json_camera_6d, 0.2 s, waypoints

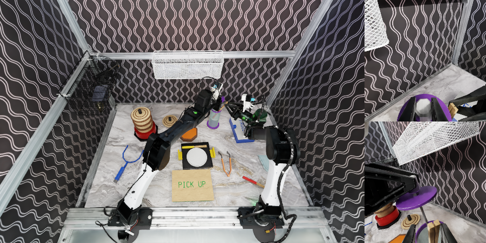R 259 -95 922, -78 -57 26, 54 -42 73, 27. L 204 -143 898, 62 -49 61, 78 49 -40, 18. Camera 879, -1 -62 -78
{"right": {"position": [0.259, -0.095, 0.922], "rotation": [0.304, -0.707, -0.639, 0.544, -0.422, 0.725], "gripper": 0.027}, "left": {"position": [0.204, -0.143, 0.898], "rotation": [0.100, -0.719, -0.688, 0.777, 0.488, -0.397], "gripper": 0.018}}

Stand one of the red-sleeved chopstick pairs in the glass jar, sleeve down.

{"right": {"position": [0.280, -0.086, 0.906], "rotation": [0.305, -0.698, -0.648, 0.543, -0.431, 0.721], "gripper": 0.028}, "left": {"position": [0.204, -0.143, 0.898], "rotation": [0.100, -0.719, -0.688, 0.777, 0.488, -0.397], "gripper": 0.014}}
